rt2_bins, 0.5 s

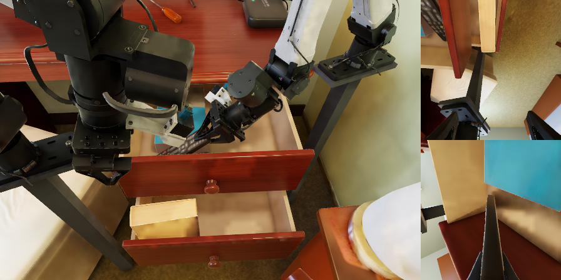R -23 49 353, 20 76 -62, -16 -60 -79, 17. L -119 230 508, 5 18 -98, -97 26 -1, 81. Camera -391 180 842, 57 -24 -79, -39 -92 0

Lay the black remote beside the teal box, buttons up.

0 128 127 125 126 129 128 255 128 128 128 128 128 128 38
